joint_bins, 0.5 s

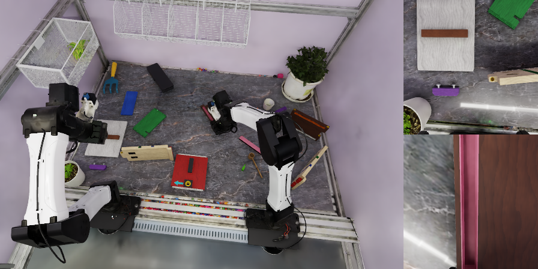R joints 30 118 80 -37 -2 -5, 378 -81 16, 22 15 -97, 57 -82 0, 18. L joints 12 54 74 -88 0 10, 166 340 256, 37 7 -93, 5 -100 -6, 61. Camera -160 -30 888, 50 3 -87, 10 -100 2

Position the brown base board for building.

128 128 127 129 127 128 99 128 128 128 128 128 128 172
